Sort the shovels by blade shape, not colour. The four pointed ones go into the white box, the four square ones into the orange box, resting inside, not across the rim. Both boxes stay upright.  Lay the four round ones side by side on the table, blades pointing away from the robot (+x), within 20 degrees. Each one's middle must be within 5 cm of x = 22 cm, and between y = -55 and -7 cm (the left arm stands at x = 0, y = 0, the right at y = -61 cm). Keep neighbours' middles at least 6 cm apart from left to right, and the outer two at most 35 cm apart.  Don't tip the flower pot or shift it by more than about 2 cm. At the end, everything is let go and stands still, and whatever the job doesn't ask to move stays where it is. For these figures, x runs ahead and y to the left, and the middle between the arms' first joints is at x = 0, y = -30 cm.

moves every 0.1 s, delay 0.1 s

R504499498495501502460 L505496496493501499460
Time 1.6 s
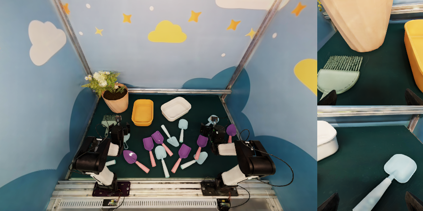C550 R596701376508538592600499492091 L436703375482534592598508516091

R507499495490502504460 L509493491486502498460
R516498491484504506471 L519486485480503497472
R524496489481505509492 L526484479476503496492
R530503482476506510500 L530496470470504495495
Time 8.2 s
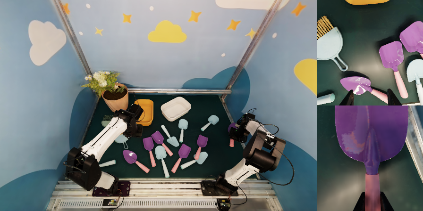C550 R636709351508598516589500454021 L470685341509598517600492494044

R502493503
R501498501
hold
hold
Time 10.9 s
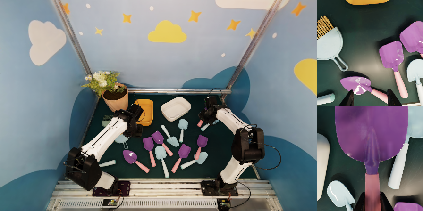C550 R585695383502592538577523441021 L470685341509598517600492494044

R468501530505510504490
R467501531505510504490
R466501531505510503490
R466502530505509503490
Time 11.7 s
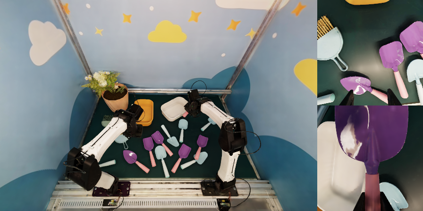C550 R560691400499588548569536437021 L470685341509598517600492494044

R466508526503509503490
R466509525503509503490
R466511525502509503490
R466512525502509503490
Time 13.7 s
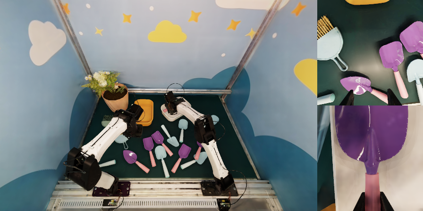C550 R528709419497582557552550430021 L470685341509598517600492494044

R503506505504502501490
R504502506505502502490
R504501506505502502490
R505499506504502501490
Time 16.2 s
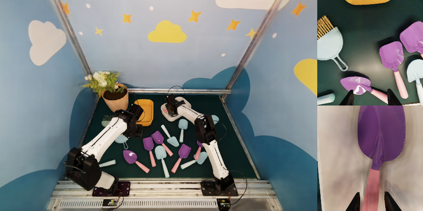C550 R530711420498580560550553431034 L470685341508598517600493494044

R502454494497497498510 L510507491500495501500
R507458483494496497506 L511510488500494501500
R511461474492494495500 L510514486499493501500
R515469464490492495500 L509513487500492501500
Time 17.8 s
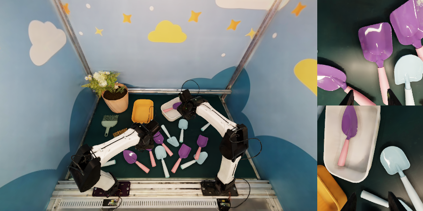C550 R547680382496590543569533436044 L486698328502598518599496510044

R516509452490489498500 L507517488500493502500
R516509453489489498500 L507517488500493503500
R515509453489489498500 L506518488500492503500
R515511451489489498500 L506517488500492503500
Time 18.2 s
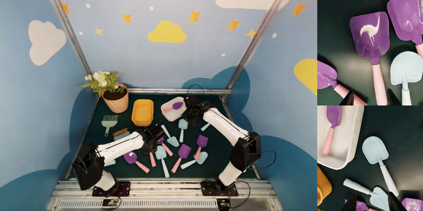C550 R553680369495592538575528440044 L490701325501598519599496514044

R514513451488489498500 L505517489500492503500
R509512463490491498500 L501513492500494503500
R508511468490491499500 L500513492500494503500
R507513470490491499500 L499512492500495503500
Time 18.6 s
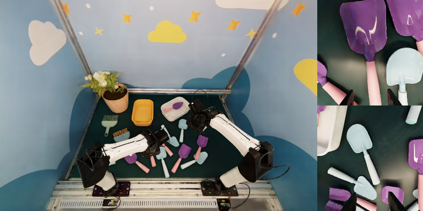C550 R558681357494594532579524444044 L494705322499598519598497519044

R508514469490492499500 L499513491500495503500
R506511473491493499500 L498512492500496503500
R505510476492493499500 L496510494500496503500
R504510479491493500500 L495509495500496503500
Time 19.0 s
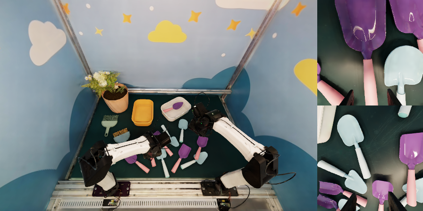C550 R560682351494596528582521447044 L495707321499598519598497522044

R504512480491493499500 L494509495500497503500
R503511481491493500500 L494509494499497504500
R502511481492493500500 L494509494499497504500
R502510481492494500500 L494508495499498504500
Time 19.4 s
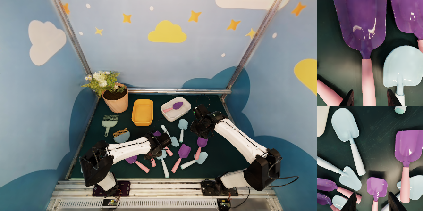C550 R562683348493597525585519450044 L496708320498598520597497524044

R502510482492494500500 L494507495500498504500
R500509485492495500500 L494506496500498503500
R500509487493496500500 L494506496500498503500
R499508489493497500500 L493506496499499504500
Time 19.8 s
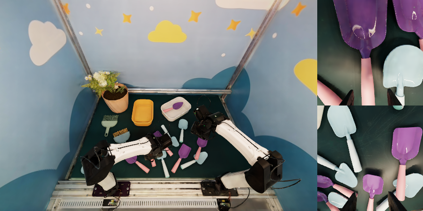C550 R563684345493597523586518453044 L497709320498598520597497525044

R499508490494497500500 L492506496499499504500
R499508490494497500500 L492505496499499504500
R499508491494497500500 L492504496499499504500
R499507492495498500500 L493504496499500503500
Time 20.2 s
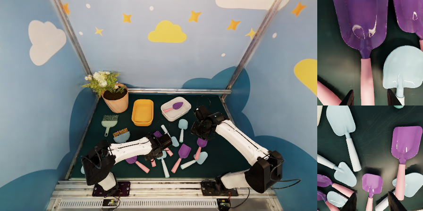C550 R563684345493597522587517453044 L497709320497598520596497526044

R499505494496499500500 L494504496
R499505497497499500500 L495503497
R500503499 L498501499
R500503500
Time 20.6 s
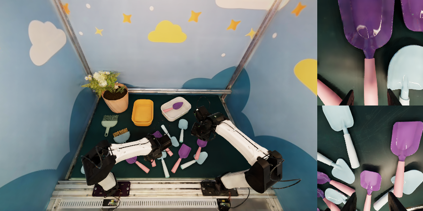C550 R562685343492598519587516454044 L495710319496598519597499526044

R500502501
hold
hold
hold
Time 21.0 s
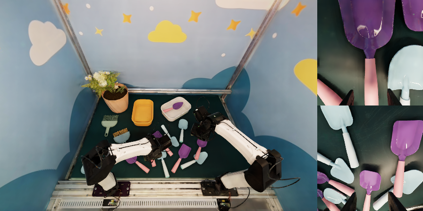C550 R562685343492598518588516455044 L495710319495598519597499526044

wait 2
L501509498500500500494
L503520496500501500494
L502524496
L504523499
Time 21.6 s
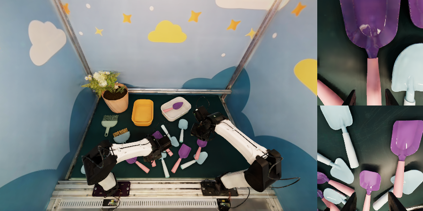C550 R562685343492598518588516454044 L494713318493598518597502525038

L506515503502499497500
L506511503502499497500
L505508502
L504505502
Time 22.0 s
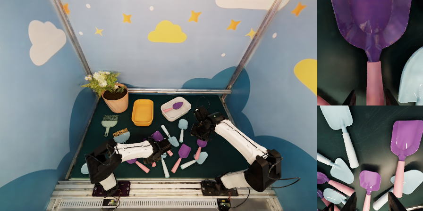C550 R562685343492598518588516454044 L494718317493598518597502525038

L504504502
L503503502
L502503501501499499470
L502503501501499499470
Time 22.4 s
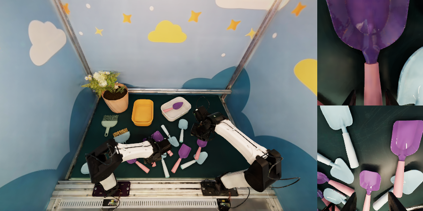C550 R562685343492598518588516454044 L495719318494598519597501525031

L501503501501499500485
L501503501500499500487
L501503500500499500487
L501503500500500500487
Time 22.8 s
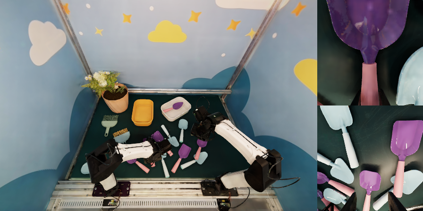C550 R562685343492598518588516454044 L495719318494598519597501525022

L501493500
L501482501
L501469501
L503456501
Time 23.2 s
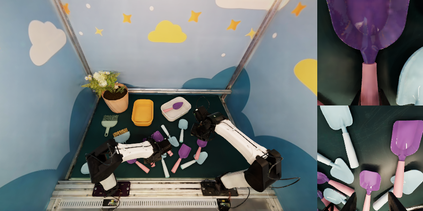C550 R562685343492598518588516454044 L495718318494598519597501526022

L502461501
L499472499
L496484497
L496489498
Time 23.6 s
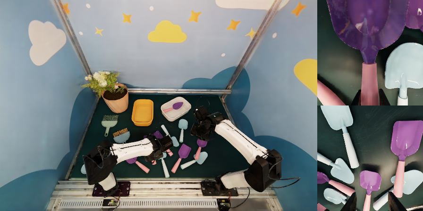C550 R562685343492598518588516454044 L496710319494598520597500526022

L499489499
L500489500
L502489501
L503490501
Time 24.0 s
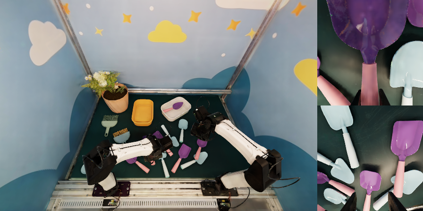C550 R562685343492598518588516454044 L495710318493598519597502526022

L502495501
hold
hold
hold
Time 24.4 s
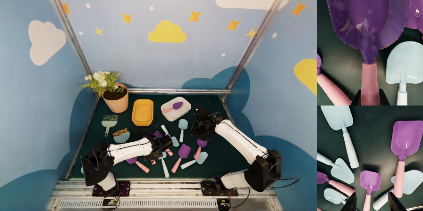C550 R562685343492598518588516454044 L496707318495598520597500526022

L499493505
L497486510500502500490
L495480521500503499490
L492479531500504500490
L489483536499505500490
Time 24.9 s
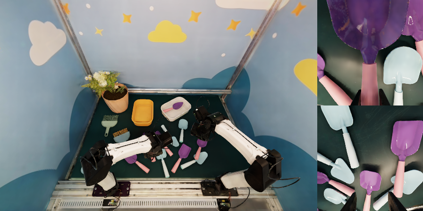C550 R562685343492598518588516454044 L495703322495598520597499526022

L489487537499507501490
L489493537498508502490
L490498537497509503490
L491500538497509502490
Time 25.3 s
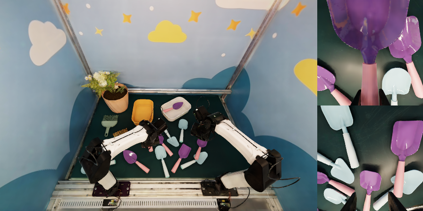C550 R562685343492598518588516454044 L491697335496598522597498524022

L491500539497508502490
L492501540497508501490
L492502541497508501490
L492504540498508501490
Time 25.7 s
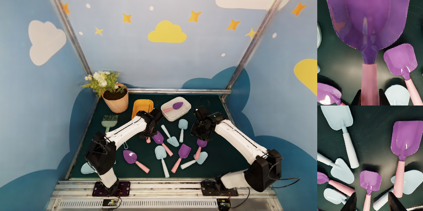C550 R562685343492598518588516454044 L487695349496598521598499521022

L492504540498508501490
L492505541498508501490
L492506542498508500490
L492508542498507500490
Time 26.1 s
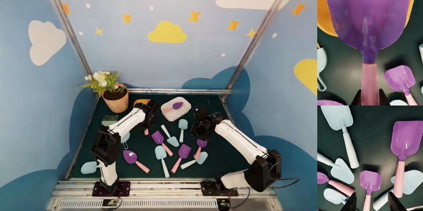C550 R562685343492598518588516454044 L484693362497598521599500517022

L491509541497507500490
L491510542497507500490
L491512543497507500490
L494512530497506500490
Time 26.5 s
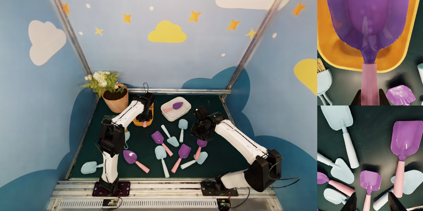C550 R562685343492598518588516454044 L480693376498598521599500513022

L493514529497506501490
L493515531497506501490
L495514527498505500490
L492520529498505500490
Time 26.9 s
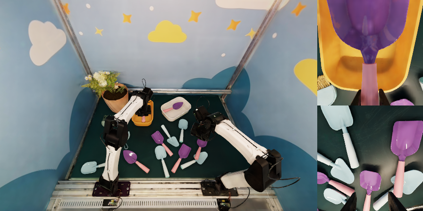C550 R562685343492598518588516454044 L478694387498598522600500510022

L490525529497505500490
L495527529498506499490
L496530521498505499490
L499537509497504500490
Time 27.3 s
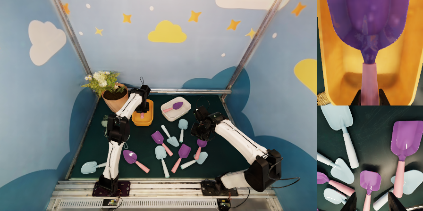C550 R562685343492598518588516454044 L474698395498598521600501507022

L503538507499503499490
L504541506499503499490
L505538505
L506531506501502498490
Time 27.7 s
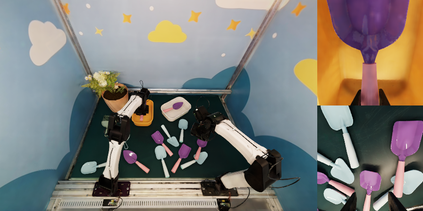C550 R562685343492598518588516454044 L473706395497598518600502505022

L506528506502502498490
L506525505
L506521505502501498490
L506517505502501498490
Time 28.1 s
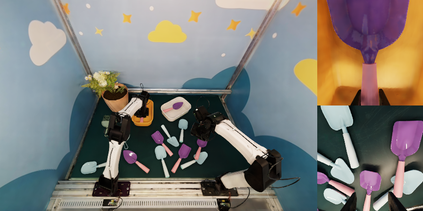C550 R562685343492598518588516454044 L473712394497598517600502505022

L506516504502501498490
L506517503
L506514503
L507510504
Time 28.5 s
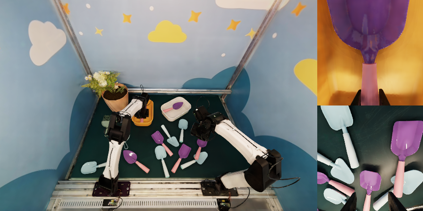C550 R562685343492598518588516454044 L473715394497598517600502505022

L507507504502501498490
L506508503
L506508502
L506507502
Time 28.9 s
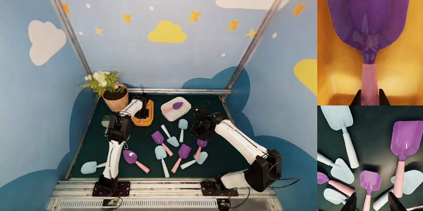C550 R562685343492598518588516454044 L473716394497598518600502505022

L506505502
L504504502
L502504501
L500504500
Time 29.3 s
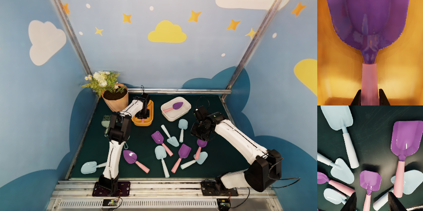C550 R562685343492598518588516454044 L475717395499598520600500504022

L499503500
L499503499
L499503499
L499503499
L499503499
L499502499
L499503499
L499502499
L499502499
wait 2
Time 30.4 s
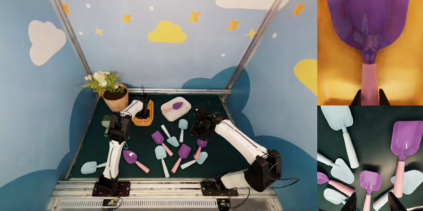C550 R562685343492598518588516454044 L475717395499598519600500504022

hold
hold
R495501497500495499500 L499500500500500500514
R489501495500490498500 L499500500500500500513
R477504490501483498500 L499488500500500500511
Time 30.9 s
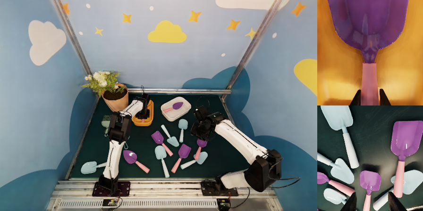C550 R562685343492598518588516455044 L475717395499598519600500504028

R467506486501478497500 L500475500
R461509483501477497500 L500462500500500500510
R460512483501479497500 L501453502501500500509
R461513485501481497500 L498457498500498499505
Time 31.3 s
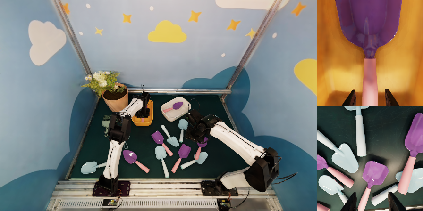C550 R552686337491598517596513474044 L475712396499598519600500504040

R461514485502482497500 L495464492499497500500
R461514486502482498500 L489471482498495499500
R460512486503483498500 L486470476499493498500
R460511487503483499500 L482465472501491497500
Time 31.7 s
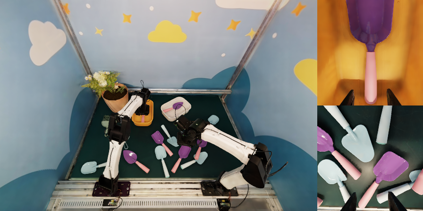C550 R539691331491598515599510494044 L475705394498599517600501505043

R459510487503483499500 L478459472504490496500
R457509488503483500500 L477459473505489496500
R457509488503483500500 L478464474505489496500
R457510487503483500500 L479470475505490496500
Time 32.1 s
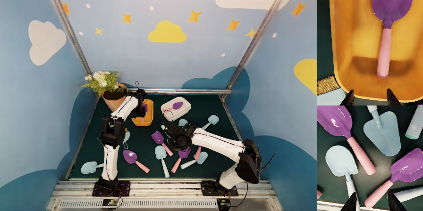C550 R527694326491599514599508512044 L468698383498599515599500513043

R458510486503483500500 L479475474505490496500
R458510486503483500500 L478476474506490496500
R457510486503483499500 L479475475507490496500
R457511486503483499500 L479475476507490496500
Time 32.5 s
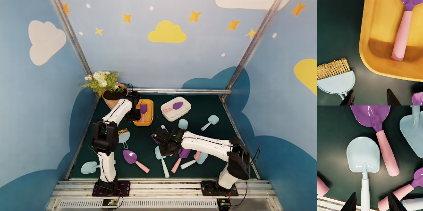C550 R514698321489598514596506528044 L461695373498599513598499521043

R458512485503482499500 L479476476507491496500
R459512484503482499500 L479479475506491496500
R459512484503482499500 L479481473505491496500
R458512484503481499500 L479482473505490496500
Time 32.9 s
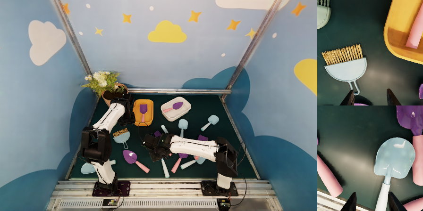C550 R501702315489598514589504544044 L453692364499599515595497530043

R460513484503481499500 L479483473505490496500
R473510488502485499500 L486485482505493497500
R477509489502486499500 L488486484505493498500
R479508490502487499500 L490489485504494498500
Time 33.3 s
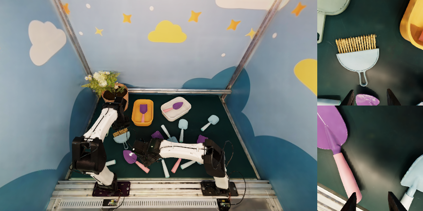C550 R490705311487598514581503558044 L447689356500599516593494537043

R477508490502487499500 L488490483503494498500
R482510489501488498500 L489489486504494498500
R487510490501488498500 L492489489504495498500
R490509492501489498500 L495491490503495498500
